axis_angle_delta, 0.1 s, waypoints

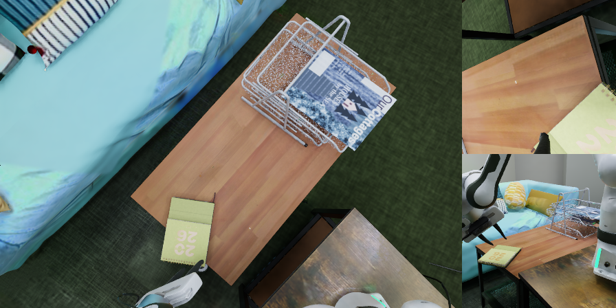R 425 244 147, 9 -56 -83, 25 81 -52, 57. Camera 456 31 1168, 12 -10 -99, -70 -71 -1

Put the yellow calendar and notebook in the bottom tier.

position: -0.7 4.9 -6.0; rotation: -0.74 0.31 0.59 30.5; gripper: 5.8
